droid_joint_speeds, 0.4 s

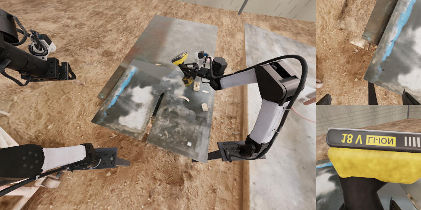R joints 16 122 63 51 -41 4, 484 -121 159, 53 84 -10, 82 -54 -17, 44. L joints 14 78 97 -85 6 10, 272 428 317, 43 0 -90, 4 -100 1, 82. Camera -48 83 648, 49 -5 -87, -5 -100 2

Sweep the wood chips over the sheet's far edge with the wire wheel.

[-0.01, -0.29, -0.02, -0.33, -0.07, -0.02, 1.00, 0.00, 0.00, 0.00, 0.00, 0.00, 0.00, 0.10]
